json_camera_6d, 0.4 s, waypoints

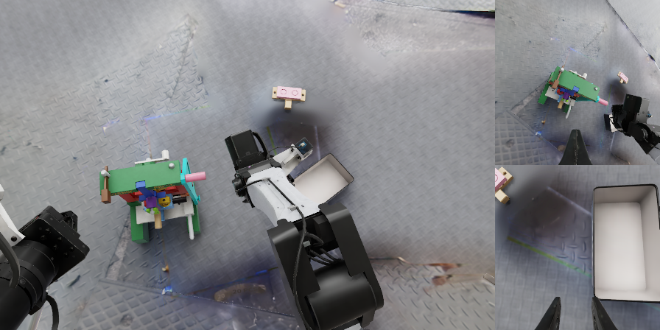R 80 22 818, 38 -7 92, 61 77 -20, 32. L -238 72 451, -4 -38 93, 80 -57 -20, 0. Camera 875, 0 -36 -93
{"right": {"position": [0.080, 0.022, 0.818], "rotation": [0.693, -0.640, -0.333, 0.612, 0.766, -0.197], "gripper": 0.032}, "left": {"position": [-0.238, 0.072, 0.451], "rotation": [-0.605, -0.728, -0.323, 0.795, -0.574, -0.197], "gripper": 0.000}}

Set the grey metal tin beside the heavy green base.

{"right": {"position": [0.092, 0.031, 0.830], "rotation": [0.721, -0.634, -0.279, 0.567, 0.772, -0.288], "gripper": 0.032}, "left": {"position": [-0.238, 0.072, 0.451], "rotation": [-0.605, -0.728, -0.323, 0.795, -0.574, -0.197], "gripper": 0.000}}
